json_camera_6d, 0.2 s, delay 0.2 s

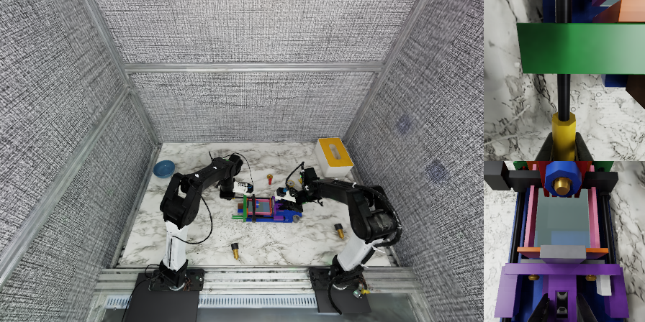R 181 206 924, -70 44 56, 2 -77 63, 22. L -62 172 964, 3 63 78, -1 78 -63, 16. Camera 897, -1 -64 -77
{"right": {"position": [0.181, 0.206, 0.924], "rotation": [-0.712, -0.454, -0.536, 0.016, -0.773, 0.634], "gripper": 0.022}, "left": {"position": [-0.062, 0.172, 0.964], "rotation": [1.000, -0.010, -0.027, -0.009, 0.777, -0.629], "gripper": 0.016}}

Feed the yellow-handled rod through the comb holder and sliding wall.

{"right": {"position": [0.181, 0.206, 0.924], "rotation": [-0.711, -0.451, -0.539, 0.013, -0.775, 0.632], "gripper": 0.000}, "left": {"position": [-0.053, 0.173, 0.965], "rotation": [0.998, -0.022, -0.054, -0.017, 0.779, -0.627], "gripper": 0.014}}
